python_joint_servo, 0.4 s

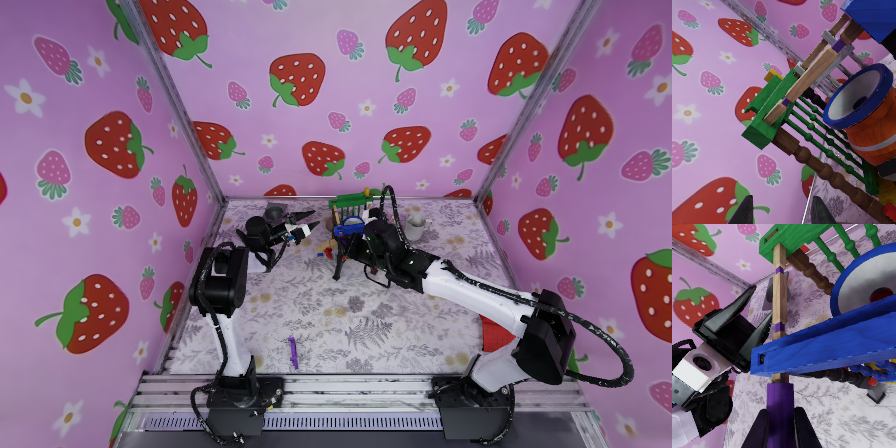R joints 48 87 70 -10 6 55, 333 35 256, 67 58 -47, 12 -70 -70, 15. L joints -3 113 55 69 59 44, 453 131 220, 44 -89 11, -50 -34 -79, 34. Camera -124 55 882, 64 0 -77, 0 -100 -1
right.servo_j([0.836, 1.527, 1.214, -0.180, 0.099, 0.965])
right.gripper.move(0.015)
left.servo_j([-0.053, 1.977, 0.966, 1.210, 1.022, 0.765])
left.gripper.move(0.034)

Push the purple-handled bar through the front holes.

right.servo_j([0.823, 1.548, 1.225, -0.162, 0.088, 0.958])
right.gripper.move(0.000)
